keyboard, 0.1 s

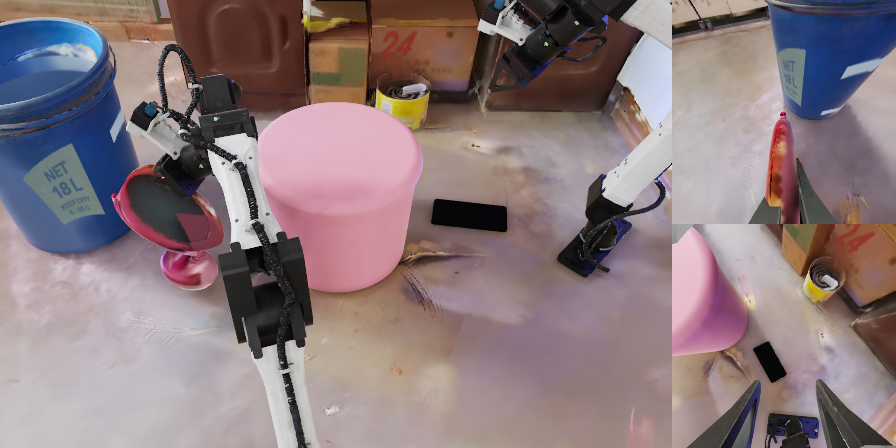R 310 546 884, -38 84 38, 63 -7 78, 58. L -298 605 671, -81 55 20, 27 6 96, 10. Camera 865, 0 73 68, 100 0 0

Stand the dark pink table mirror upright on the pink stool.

R> r3 s3 i1 q1 L> f2 w1 x10
